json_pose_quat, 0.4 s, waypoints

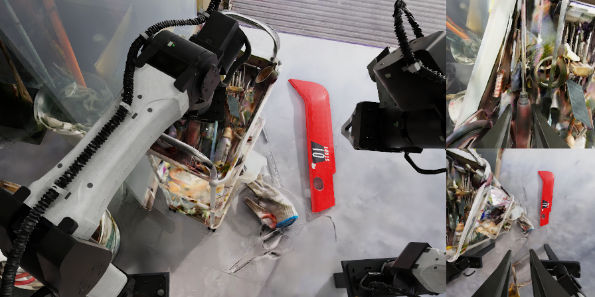R 227 -145 588, 43 13 -89, -4 -98 -17, 27. L 322 122 516, 36 3 -93, -10 -99 -7, 30. Camera 0 106 1044, 41 -6 -91, -6 -100 4
{"right": {"position": [0.227, -0.145, 0.588], "rotation": [0.077, -0.972, 0.040, -0.216], "gripper": 0.027}, "left": {"position": [0.322, 0.122, 0.516], "rotation": [0.026, -0.981, 0.058, -0.182], "gripper": 0.030}}

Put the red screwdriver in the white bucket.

{"right": {"rotation": [0.077, -0.972, 0.039, -0.217], "gripper": 0.028}, "left": {"position": [0.318, 0.122, 0.513], "rotation": [0.028, -0.983, 0.058, -0.174], "gripper": 0.010}}
